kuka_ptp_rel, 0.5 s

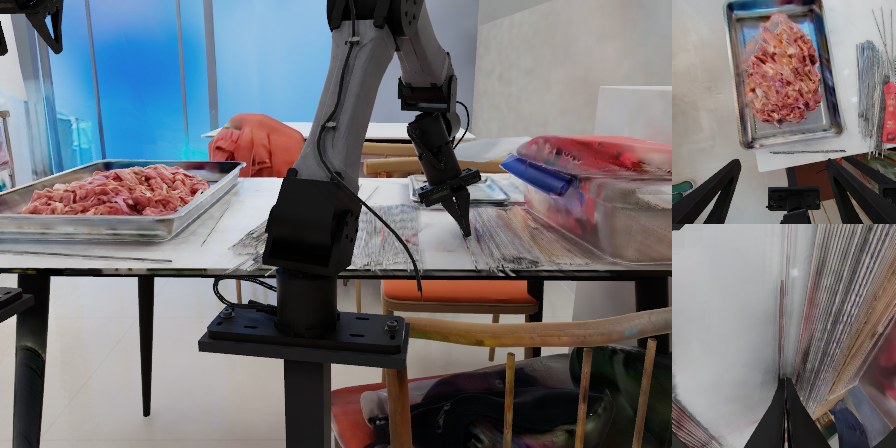R joints -16 124 90 -51 24 -24, 388 -407 15, -4 -40 -92, 12 -91 39, 2. L joints 12 77 100 -85 7 11, 278 268 305, 47 -2 -88, -2 -100 1, 92. Camera -524 -353 262, 95 17 -26, 18 -98 0

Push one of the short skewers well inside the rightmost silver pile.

R: PTP_REL {A1 -0.35, A2 -0.75, A3 0.33, A4 -0.81, A5 -0.46, A6 -0.32}
R: GRIP(16.6)
